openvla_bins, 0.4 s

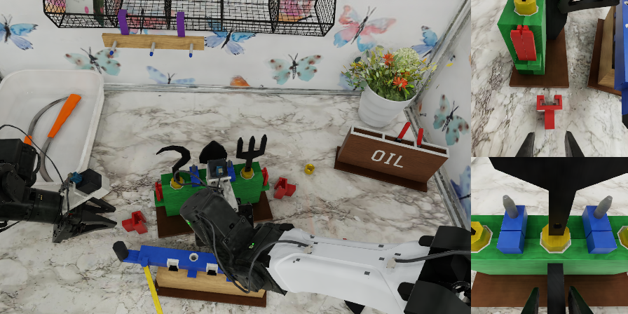R -36 95 689, -21 -26 94, 98 -13 18, 29. L -246 114 681, 76 24 60, 21 79 -57, 29. Camera 698, 6 -59 -80

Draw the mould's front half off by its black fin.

128 129 129 126 128 127 0 128 128 128 128 128 128 79
